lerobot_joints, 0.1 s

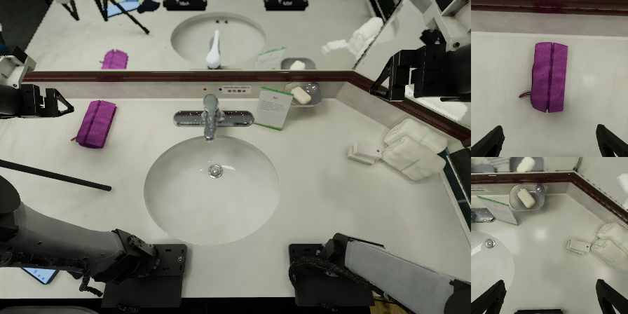R joints -14 78 98 -83 -6 -12, 278 -280 316, 46 -1 -89, -1 -100 0, 93. L joints 41 103 91 -57 16 36, 344 466 173, 43 1 -90, 4 -100 1, 92. Camera 43 8 576, 39 0 -92, 0 -100 0
{"right_j1.pos": -13.7, "right_j2.pos": 77.7, "right_j3.pos": 97.8, "right_j4.pos": -83.4, "right_j5.pos": -5.8, "right_j6.pos": -11.6, "right_grip.pos": 100, "left_j1.pos": 40.8, "left_j2.pos": 103.2, "left_j3.pos": 90.7, "left_j4.pos": -57.2, "left_j5.pos": 16.1, "left_j6.pos": 35.6, "left_grip.pos": 99}

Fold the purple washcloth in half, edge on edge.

{"right_j1.pos": -13.7, "right_j2.pos": 77.7, "right_j3.pos": 97.8, "right_j4.pos": -83.4, "right_j5.pos": -5.8, "right_j6.pos": -11.6, "right_grip.pos": 100, "left_j1.pos": 40.9, "left_j2.pos": 103.7, "left_j3.pos": 90.5, "left_j4.pos": -56.9, "left_j5.pos": 16.1, "left_j6.pos": 35.7, "left_grip.pos": 100}
